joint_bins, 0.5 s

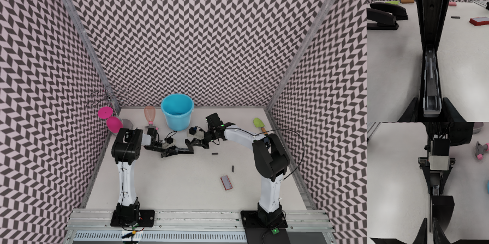R joints 28 114 81 -27 -46 -51, 350 21 117, -4 79 -61, 100 4 -1, 9. L joints -5 128 66 -16 67 76, 365 115 12, -1 -92 -38, -100 0 2, 32. Camera -120 53 885, 64 2 -77, 1 -100 -2

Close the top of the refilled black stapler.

144 149 140 144 139 143 21 128 128 128 128 128 128 52
